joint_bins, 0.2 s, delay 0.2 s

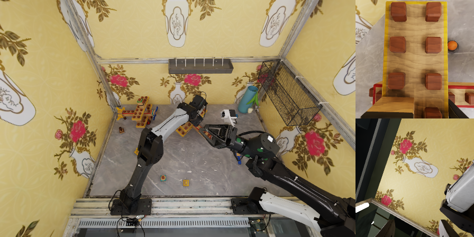R joints 44 50 45 29 -27 84, 165 -34 459, 26 90 35, 38 24 -89, 47. L joints -40 131 127 -53 -14 10, 464 -31 172, 55 -15 -82, -63 -72 -30, 63. Camera -141 58 882, 65 1 -76, 0 -100 -2

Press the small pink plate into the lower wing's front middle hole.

128 128 128 128 128 128 135 128 126 120 135 128 128 63
